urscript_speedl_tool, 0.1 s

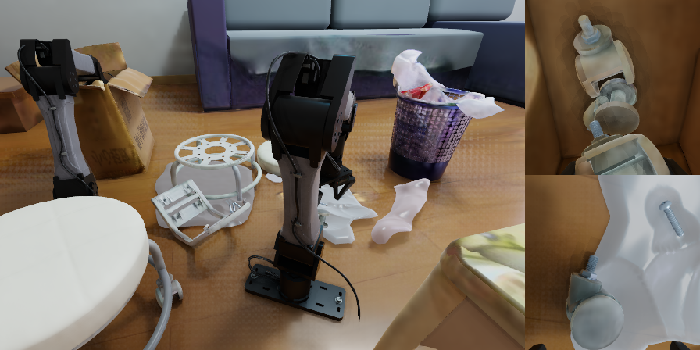R 162 408 572, 4 100 5, 88 -6 47, 76. L -539 373 906, 8 99 6, 96 -10 26, 49. Camera 488, 0 50 86, 100 0 0

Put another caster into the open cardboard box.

speedl(in_tool([0.000, 0.000, 0.000, 0.00, 0.00, 0.00]), a=5) # right
rq_move(46) # right
speedl(in_tool([-0.043, -0.004, 0.024, 0.00, -0.23, -0.02]), a=5) # left
rq_move(84) # left
